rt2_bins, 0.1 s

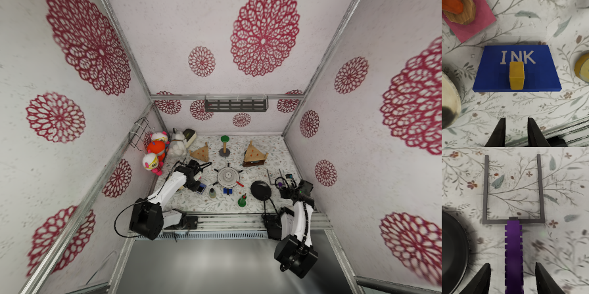R 177 -366 71, 58 -2 -81, -3 -100 0, 45. L 192 238 88, 6 -2 -100, -48 -88 -1, 23. Camera -129 58 897, 64 0 -77, -1 -100 -1

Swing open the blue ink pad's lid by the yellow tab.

0 128 128 128 128 128 128 127 127 129 120 123 120 128 190
